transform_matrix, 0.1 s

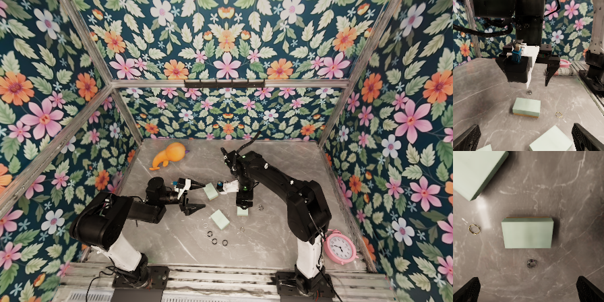R 289 -89 114, -1 -1 -100, 100 -5 -1, 92. L 270 87 156, 12 -99 -5, -99 -12 3, 92. Camera -103 -46 853, 67 5 -74, 4 -100 -3
right matrix: 0.050 0.999 -0.006 0.289 0.999 -0.050 -0.011 -0.089 -0.011 -0.005 -1.000 0.114; gripper: 0.092
left matrix: 0.033 -0.992 0.120 0.270 -0.050 -0.121 -0.991 0.087 0.998 0.027 -0.054 0.156; gripper: 0.092

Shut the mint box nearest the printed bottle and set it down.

done
